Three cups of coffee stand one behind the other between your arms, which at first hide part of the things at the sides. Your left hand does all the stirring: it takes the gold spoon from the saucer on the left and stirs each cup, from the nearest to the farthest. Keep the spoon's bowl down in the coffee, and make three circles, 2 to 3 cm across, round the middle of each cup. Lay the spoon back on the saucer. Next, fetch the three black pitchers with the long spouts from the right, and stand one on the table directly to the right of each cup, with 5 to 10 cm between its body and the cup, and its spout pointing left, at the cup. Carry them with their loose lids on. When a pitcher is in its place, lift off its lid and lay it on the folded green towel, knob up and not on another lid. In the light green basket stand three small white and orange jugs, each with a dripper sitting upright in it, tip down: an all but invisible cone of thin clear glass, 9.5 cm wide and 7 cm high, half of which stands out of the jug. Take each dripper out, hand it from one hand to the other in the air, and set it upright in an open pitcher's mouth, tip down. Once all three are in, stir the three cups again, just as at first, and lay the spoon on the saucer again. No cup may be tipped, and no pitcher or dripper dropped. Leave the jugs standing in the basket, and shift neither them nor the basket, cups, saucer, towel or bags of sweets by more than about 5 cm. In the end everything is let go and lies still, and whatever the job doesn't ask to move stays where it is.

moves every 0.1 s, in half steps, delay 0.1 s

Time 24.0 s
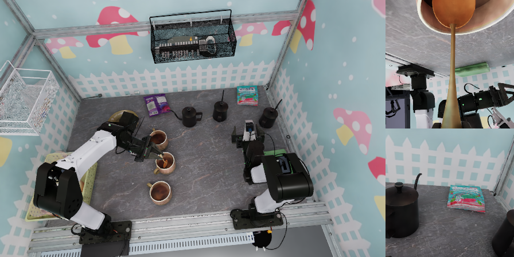C557 R557701386503508600599487498094 L465694346576564491523486596017

L499520510506502498490
L499518510
L499510510
L499506510
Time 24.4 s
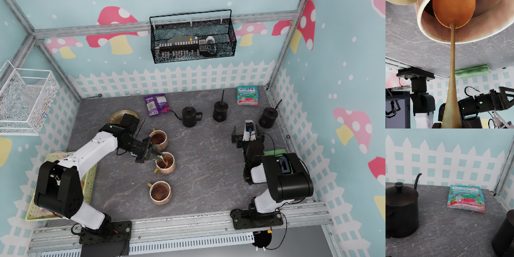C557 R557701386503508600599487498094 L465697346576564491523486596017

L499502508
L497502508
L498504506
L498504506
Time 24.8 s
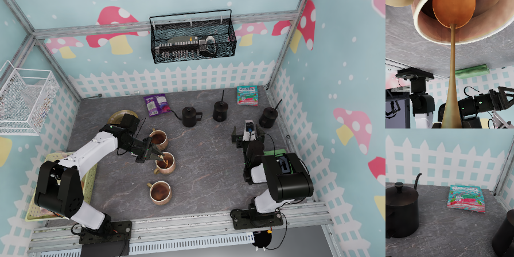C557 R557701386503508600599487498094 L465697347576564492523485596017

L498502506
hold
hold
hold
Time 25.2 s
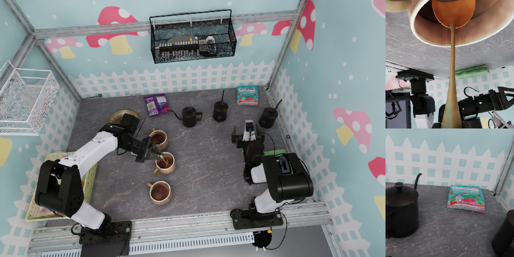C557 R557701386503508600599487498094 L465697347576564492524484596017

hold
L507506492
L511512485
L499512482
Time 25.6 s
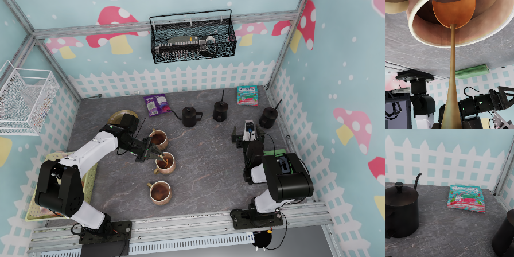C557 R557701386503508600599487498094 L465698347576564492524483596017

L485502485
L478494500
L473494510
L482494521
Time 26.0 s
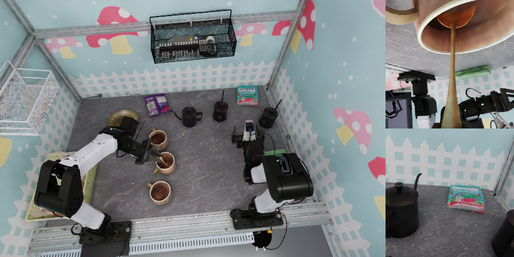C557 R557701386503508600599487498094 L463699347577563492523483596017

L496494530
L514494527
L525494520
L532494504
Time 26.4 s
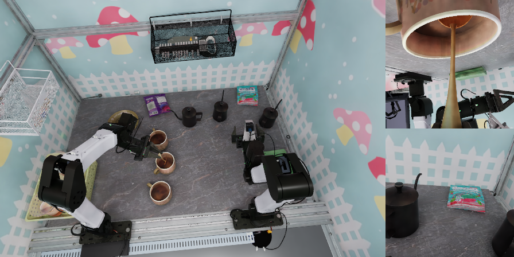C557 R557701386503508600599487498094 L463699351577563492523483596017

L538494495
L531494482
L520494473
L500496470500494504490
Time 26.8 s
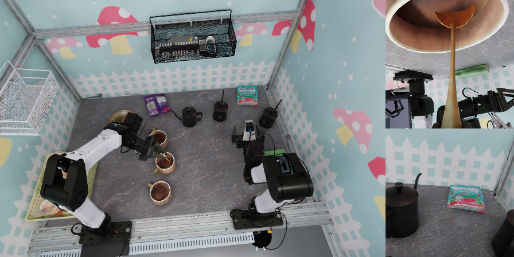C557 R557701386503508600599487498094 L468699349578562491525483595017

L486494467500494506490
L474494478500496506490
L465494489502496506490
L464496503
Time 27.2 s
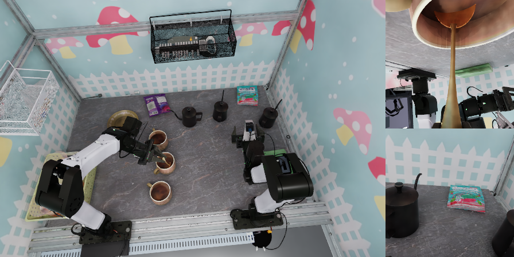C557 R557701386503508600599487498094 L466699346577563491524484596017

L465494513
L480494521
L494494530
L512496527
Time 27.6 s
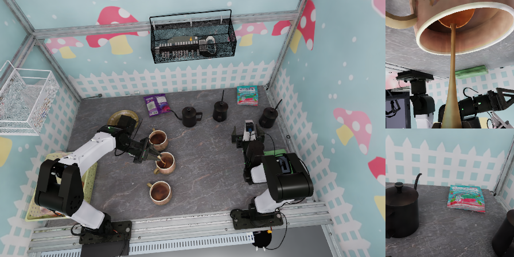C557 R557701386503508600599487498094 L462699349577563492523483596017

L522498522
L530496506
L534496497
L529496484
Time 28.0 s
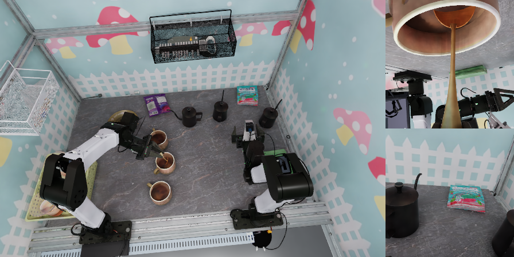C557 R557701386503508600599487498094 L465699351577563491524483596017

L518498475
L498496470500496504490
L484494469502494504490
L473494480502496504490
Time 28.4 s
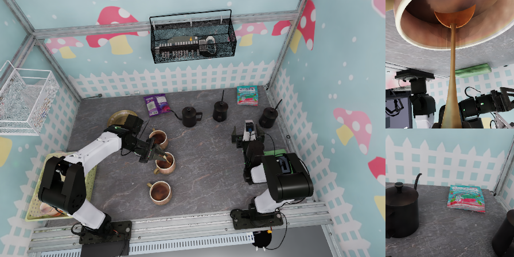C557 R557701386503508600599487498094 L468699347578562490525484595017

L465494487502496504490
L464494505502496506490
L465494513
L480494521
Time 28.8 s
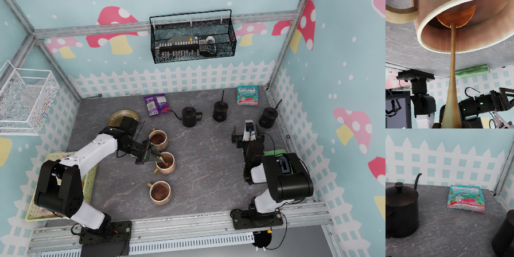C557 R557701386503508600599487498094 L463699347577563492523484596017

L494494530
L512498527
L522498522
L530496506
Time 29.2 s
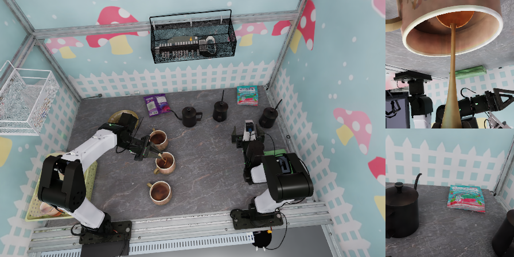C557 R557701386503508600599487498094 L463699351577563492523483596017

L536496497
L529496484
L518496475
L498496470500496504490
